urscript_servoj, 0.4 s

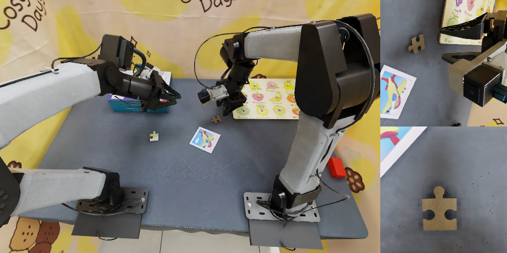R joints 19 111 80 -61 -13 -94, 316 -90 58, -10 20 -98, 92 40 -1, 47. L joints -10 71 46 -31 47 -43, 262 69 168, 25 -79 -57, 18 -54 82, 23. Camera -88 3 558, 54 4 -84, 5 -100 -1
servoj([0.3373, 1.9320, 1.3934, -1.0600, -0.2208, -1.6456]) # right
rq_move(126) # right
servoj([-0.1744, 1.2473, 0.8100, -0.5475, 0.8178, -0.7486]) # left
rq_move(192) # left

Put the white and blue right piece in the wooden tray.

servoj([0.3444, 1.9375, 1.3935, -1.0550, -0.2322, -1.6524]) # right
rq_move(129) # right
rq_move(189) # left
